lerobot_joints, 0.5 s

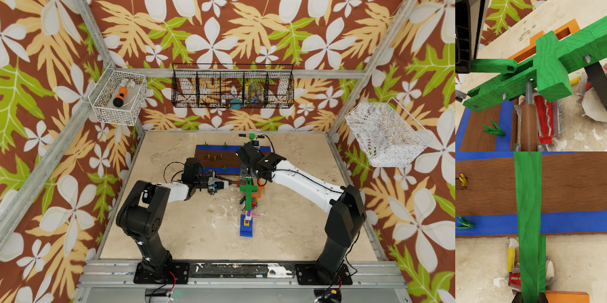R joints 43 104 91 -46 22 41, 373 -37 166, 59 4 -81, -4 -100 -7, 9. L joints -17 100 44 24 59 67, 332 53 115, 16 -95 -28, -81 3 -59, 13. Camera -109 64 874, 63 0 -78, 0 -100 1
{"right_j1.pos": 43.2, "right_j2.pos": 103.7, "right_j3.pos": 90.5, "right_j4.pos": -46.4, "right_j5.pos": 22.2, "right_j6.pos": 41.1, "right_grip.pos": 10, "left_j1.pos": -16.6, "left_j2.pos": 100.4, "left_j3.pos": 44.3, "left_j4.pos": 23.9, "left_j5.pos": 59.5, "left_j6.pos": 67.1, "left_grip.pos": 14}

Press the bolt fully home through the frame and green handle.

{"right_j1.pos": 43.3, "right_j2.pos": 104.6, "right_j3.pos": 91.1, "right_j4.pos": -46.6, "right_j5.pos": 22.5, "right_j6.pos": 41.2, "right_grip.pos": 0, "left_j1.pos": -16.6, "left_j2.pos": 100.4, "left_j3.pos": 44.3, "left_j4.pos": 23.9, "left_j5.pos": 59.5, "left_j6.pos": 67.1, "left_grip.pos": 0}
